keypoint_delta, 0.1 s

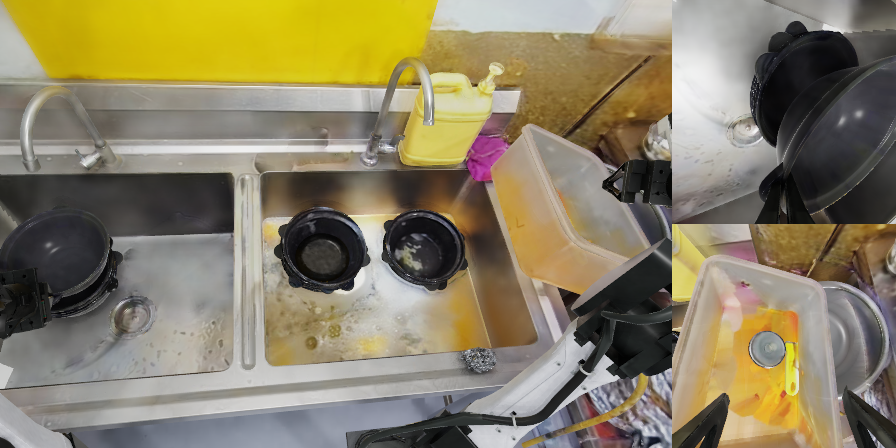R 556 514 430, 1 81 59, 100 1 -2, 91. L -436 802 308, -3 88 47, -24 -46 85, 3. Camera 1000, 10 84 53, 99 -12 0

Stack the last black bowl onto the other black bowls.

R500500500495501500504500500 L493542499492505490491500497
